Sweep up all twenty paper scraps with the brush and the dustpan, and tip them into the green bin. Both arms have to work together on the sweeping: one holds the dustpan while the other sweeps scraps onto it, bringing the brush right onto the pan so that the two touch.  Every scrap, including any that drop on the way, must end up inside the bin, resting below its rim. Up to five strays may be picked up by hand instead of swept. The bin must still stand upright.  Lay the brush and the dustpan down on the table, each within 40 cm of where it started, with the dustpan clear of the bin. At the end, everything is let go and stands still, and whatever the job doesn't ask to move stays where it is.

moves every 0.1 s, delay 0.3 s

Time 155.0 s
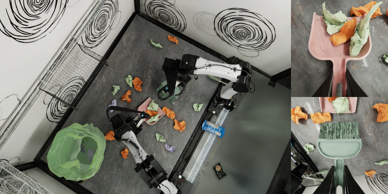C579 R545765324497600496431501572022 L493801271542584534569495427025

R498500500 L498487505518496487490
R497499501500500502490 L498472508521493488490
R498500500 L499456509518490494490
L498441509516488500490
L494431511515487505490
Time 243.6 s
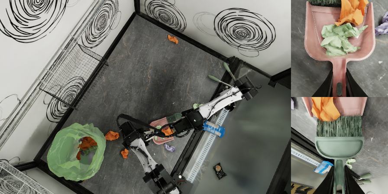C579 R561781273510599506468498595022 L503800250536593510533497405025

R508471504498500507490 L501500502501500497490
R517463506498501507490 L501499502502501496490
R525464510499501505490 L502499502502501496490
R528472511 L502499503502501495490
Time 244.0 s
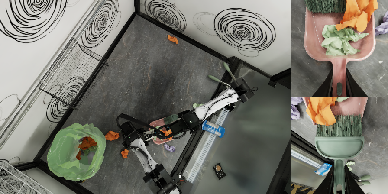C579 R558780272509600505468498595022 L503800250536593510533497405025

R525482511502501500490 L503499503502501495490
R522487510 L503499503502501494490
R518489508 L503499503502501494490
R515489506 L503499503502500494490
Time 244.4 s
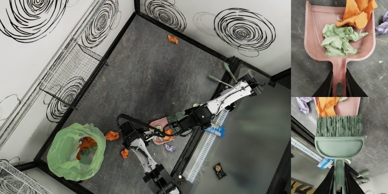C579 R564770274505600502467499595022 L503800250536593510532498405025

R513489506 L503499503501500494490
R511490505500502502490 L503499503501500494490
R509491504 L503499502501500494490
R507493503 L503500502501499493490
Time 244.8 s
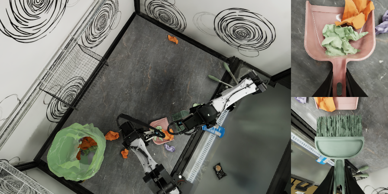C579 R570767276507600504467498594022 L503800250536593510531498405025

R502495500 L501501501501499495490
R497497498499500502490 L500502500500499496490
R495498497 L500502500500499496490
R495498497 L500502500500499496490
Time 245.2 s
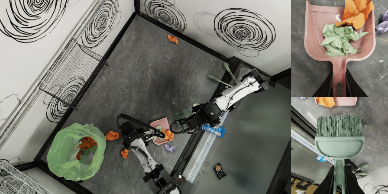C579 R572766277507600504468498595022 L503800250536593510530498405025

R495498498 L500502500500499496490
R495497498499500503490 L500502500500499496490
R495497498499500503490 L500502500500499496490
R495497498499500503490 L501501501500500497490
R495497498499500503490 L501499502
R495497498499500503490 L502499502
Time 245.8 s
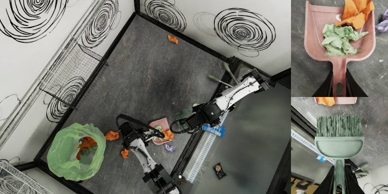C579 R573766277507600505468498595022 L503801249537593510531498405025

R495497498499500503490 L502499502
R496497498 L502499501
R497497498 L502499502
R497497498 L502499501
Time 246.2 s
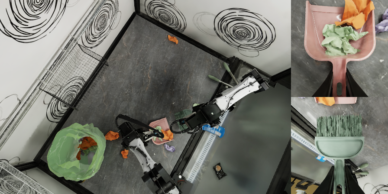C579 R573766277507600504468498595022 L502801249537592510531497405025

R497497498 L502499501
R497497498 L502499501
R497497498 L502499502
R497497498 L502499502
R497498498 L502499501
R498498499 L502499501
L502499501
L502499501
L502499501
L501497506503499491490
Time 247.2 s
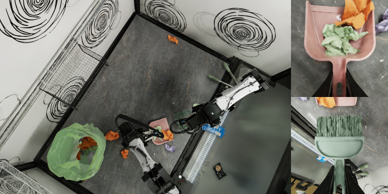C579 R572765277506600504468498595022 L502801250537592510531497405025

R500499499 L499495510505499485490
L501485508507494482490
L508476503507490481490
R500499499499501501490 L516463497507485482490
L517454497508482484490
L514445495510481487490
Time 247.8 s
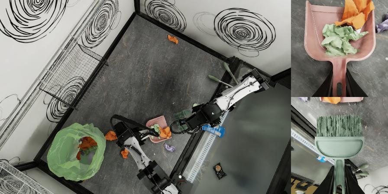C579 R572765277506600504467499595022 L499801252545588514534498406025

L511440494511480489490
L509452495509484490490
R491502494501493501490 L507455493508485492490
R481503488503485502490 L504456491508486494490
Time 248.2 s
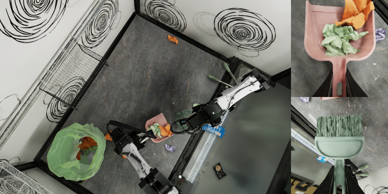C579 R572765276505600503468499595022 L500791250550582528547501412025

R482503489503485501490 L505465492506489495490
R480505488503483501490 L499462492506489499490
R481505490503481501490 L495462491504488501490
R480503489503481501490 L492462490504488502490
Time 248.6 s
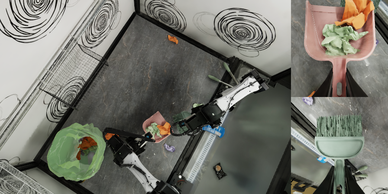C579 R569764274503600503463499593022 L499778247547578541559506420025

R478504487503479501490 L487457489504486504490
R477505486503477501490 L483455488503484505490
R480505488503479501490 L485461489502485505490
R479505488502478501490 L483461488501483504490
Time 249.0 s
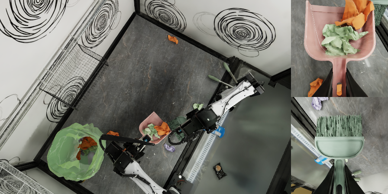C579 R564764270501600504449497586022 L496770244540578548568510427025

R479505488502477501490 L482461487501481503490
R480505489502480501490 L483466488501482503490
R480506489501479501490 L481463488502480503490
R479506488501478500490 L479461488502478501490
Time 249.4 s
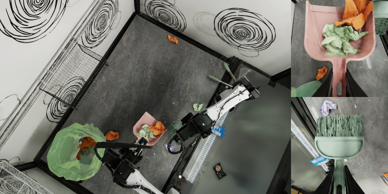C579 R558765265499600504434496575022 L490759241529579554577514438025

R482506490501481500490 L482467491502481501490
R481507489500481500490 L480465491503479501490
R481507489499479499490 L480464490504477500490
R484506491499483499490 L483468492504481500490
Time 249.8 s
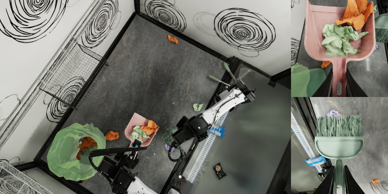C579 R552765261496600503421496561022 L484750237517579559587515454025

R481507489498482499490 L478465492506480500490
R481508488498480499490 L476465492506478498490
R477508485498477499490 L469462490507475498490
R476510485498475498490 L465463490508474498490
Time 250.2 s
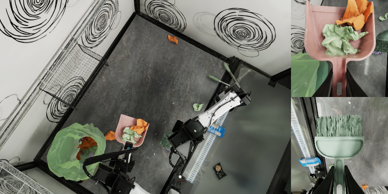C579 R547765257495600501412495547022 L477743234507578562595514472025

R483509489498480498490 L473475494506480498490
R485510491499481497490 L472477493506481498490
R486509492499480496490 L468474491506480500490
R486509492499481496490 L467473490505481502490
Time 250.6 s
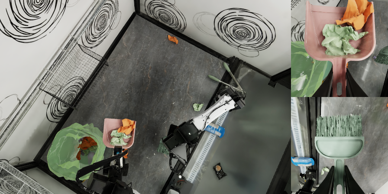C579 R540765252494600497404495529022 L469733230494575566599513495025

R486512493499480496490 L465473488504481505490
R486513493500479495490 L462473487504481506490
R486511492499480496490 L462475487503482507490
R488518492502482497490 L457475484501482510490
